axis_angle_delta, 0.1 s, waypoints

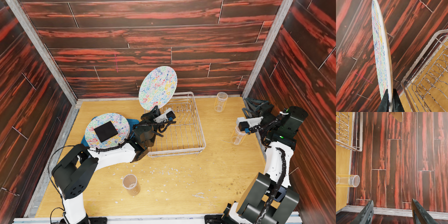R 383 -396 335, 86 50 -8, 7 5 100, 56. L 448 -11 256, 98 -18 3, -8 -54 -84, 5. Camera -110 -69 898, 64 0 -77, -2 -100 -2

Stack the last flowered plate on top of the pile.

right position: 0.0 0.0 0.1; rotation: -0.15 0.07 0.99 0.7; gripper: 5.6
left position: -1.9 4.0 2.0; rotation: 0.76 -0.37 -0.53 9.0; gripper: 0.0
